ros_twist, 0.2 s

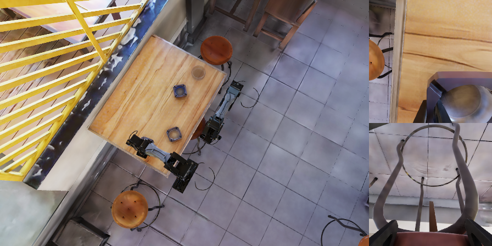R 51 -67 -304, 35 0 -94, -7 100 -3, 91. L 307 308 49, 21 5 -98, 16 -99 -1, 12. Camera -44 398 1789, 12 -21 -97, -86 -50 0

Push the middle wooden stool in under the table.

right_twist: {linear: {x: 0.001, y: -0.004, z: -0.002}, angular: {x: -0.03, y: -0.01, z: -0.01}}
right_gripper: {position: 0.092}
left_twist: {linear: {x: -0.002, y: 0.000, z: -0.042}, angular: {x: 0.00, y: 0.02, z: -0.01}}
left_gripper: {position: 0.000}
